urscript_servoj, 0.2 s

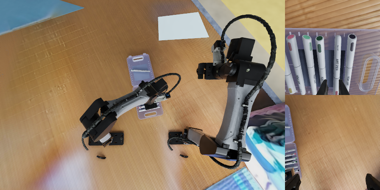R joints -12 77 98 -83 -5 -11, 279 -277 300, 47 -1 -88, 0 -100 1, 93. L joints -52 99 66 -52 0 26, 200 -24 51, 6 -7 -100, -98 -22 -4, 17. Camera -14 19 878, 30 0 -95, -1 -100 0
servoj([-0.2155, 1.3513, 1.7085, -1.4471, -0.0909, -0.2007]) # right
rq_move(0) # right
servoj([-0.9040, 1.7310, 1.1598, -0.9067, -0.0011, 0.4513]) # left
rq_move(207) # left

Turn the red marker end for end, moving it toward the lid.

servoj([-0.9080, 1.7911, 1.1566, -0.9090, -0.0054, 0.4591]) # left
rq_move(211) # left
